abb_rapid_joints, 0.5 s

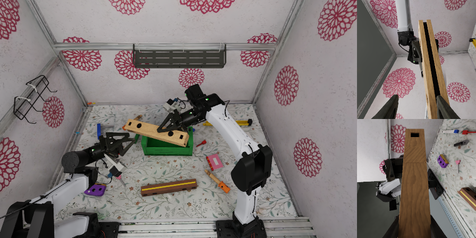R joints 26 109 111 -70 -70 18, 285 10 326, -29 90 -31, 21 -26 -94, 34. L joints -4 70 25 78 64 69, 253 131 326, 30 -93 23, 24 -16 -96, 54. Camera -117 -51 881, 64 0 -77, -1 -100 -1
T_ROB_R: MoveAbsJ [25.5,108.8,111.1,-69.8,-70.2,17.9], vmax, fine, tool0;
T_ROB_R: g_MoveTo 33.9;
T_ROB_L: MoveAbsJ [-3.8,69.8,24.8,78.0,64.1,69.4], vmax, fine, tool0;
T_ROB_L: g_MoveTo 54.0;

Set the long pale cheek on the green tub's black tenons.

T_ROB_R: MoveAbsJ [26.7,107.7,113.5,-67.0,-73.1,19.8], vmax, fine, tool0;
T_ROB_R: g_MoveTo 0.0;
T_ROB_L: MoveAbsJ [-4.2,69.1,25.7,75.8,63.2,69.6], vmax, fine, tool0;
T_ROB_L: g_MoveTo 54.4;
